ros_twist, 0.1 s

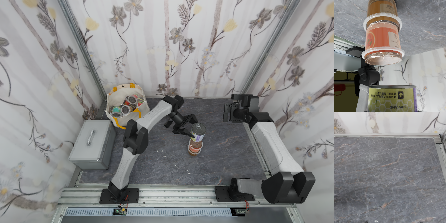R 341 -310 233, 74 -2 -67, -2 -100 1, 74. L 266 -102 220, -42 -68 -61, 82 -56 6, 70. Camera -147 72 882, 64 -3 -77, -2 -100 2

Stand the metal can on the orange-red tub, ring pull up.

right_twist: {linear: {x: 0.000, y: 0.000, z: 0.000}, angular: {x: 0.00, y: 0.00, z: 0.00}}
right_gripper: {position: 0.074}
left_twist: {linear: {x: -0.004, y: -0.005, z: -0.023}, angular: {x: 0.09, y: 0.08, z: -0.01}}
left_gripper: {position: 0.056}
